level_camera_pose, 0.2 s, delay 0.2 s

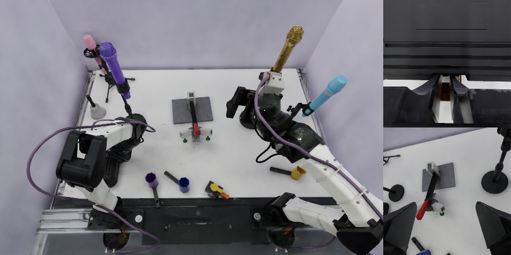R 157 614 448, -17 37 91, 95 31 5, 92. L -318 908 392, -66 75 -3, -1 2 100, 14. Camera 948, -1 86 51, 100 1 0
R539653362483537591595531505092 L421727348434575497499502600014

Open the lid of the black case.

L420727349435576500500500600014
